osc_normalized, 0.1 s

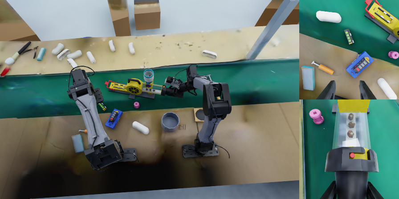R 367 -96 57, 20 71 -68, 96 -27 0, 42. L 235 317 231, 35 12 -93, 33 -94 0, 36. Camera -193 49 982, 48 -1 -88, -6 -100 -2

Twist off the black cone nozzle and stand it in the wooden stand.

[0.034, -0.006, 0.013, -0.026, -0.128, -0.010, 1.00, 0.000, 0.000, 0.000, 0.000, 0.000, 0.000, 0.21]
